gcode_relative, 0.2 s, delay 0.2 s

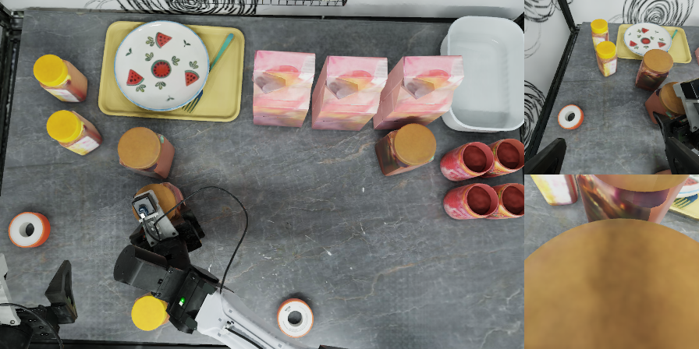R 317 183 54, 66 31 -68, 44 -90 1, 73. L 222 326 250, 78 8 -62, 10 -100 0, 90. Camera 277 3 865, 15 -1 -99, 2 -100 1

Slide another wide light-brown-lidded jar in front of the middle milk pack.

T1 G91 G1 X5.6 Y-20.3 Z-1.5 A0.3 B-0.3 C-0.7 S71.0
